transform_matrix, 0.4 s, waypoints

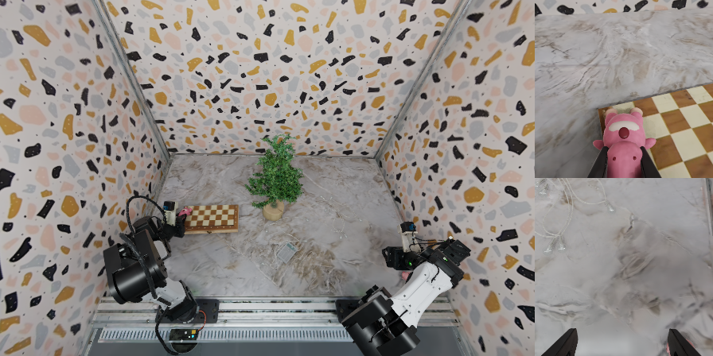R 161 -404 130, 59 -2 -81, 0 -100 2, 72. L 331 389 61, 89 -21 -40, -21 -98 4, 18. Camera -130 67 873, 64 -3 -77, 0 -100 4
right matrix: 0.807 -0.005 0.591 0.161 0.006 -1.000 -0.016 -0.404 0.591 0.016 -0.807 0.130; gripper: 0.072
left matrix: 0.404 -0.212 0.890 0.331 -0.046 -0.976 -0.211 0.389 0.914 0.044 -0.404 0.061; gripper: 0.018

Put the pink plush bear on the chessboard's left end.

right matrix: 0.834 -0.332 0.441 0.095 -0.298 -0.943 -0.145 -0.482 0.464 -0.010 -0.886 0.083
left matrix: 0.381 -0.212 0.900 0.332 -0.068 -0.977 -0.202 0.394 0.922 0.015 -0.387 0.066; gripper: 0.000
